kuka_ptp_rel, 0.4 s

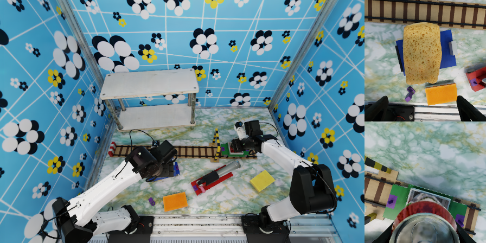R joints 8 89 58 -30 -3 -5, 369 -239 101, 48 13 -87, 25 -97 -1, 66. L joints -46 68 68 -76 -14 -47, 183 174 194, 33 1 -94, 5 -100 0, 93. Camera -115 62 894, 64 1 -77, 0 -100 -1

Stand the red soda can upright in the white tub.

R: PTP_REL {A1 -0.10, A2 0.22, A3 0.12, A4 -1.62, A5 0.00, A6 -0.23}
R: GRIP(82.4)
L: GRIP(93.5)
